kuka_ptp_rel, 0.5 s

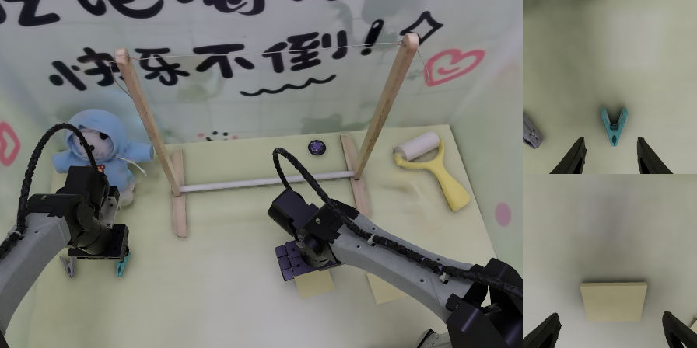R joints 42 94 61 -55 0 30, 210 -122 50, 2 1 -100, 21 -98 -1, 93. L joints -5 90 57 -56 0 0, 261 285 52, 1 0 -100, -9 -100 0, 48. Camera 32 -18 852, 43 -2 -90, -7 -100 -1

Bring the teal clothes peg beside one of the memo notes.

R: PTP_REL {A1 -0.26, A2 -0.24, A3 -0.23, A4 0.12, A5 -0.21, A6 -0.46}
L: PTP_REL {A1 0.06, A2 -0.03, A3 -0.08, A4 0.90, A5 -0.05, A6 0.18}
L: GRIP(47.6)
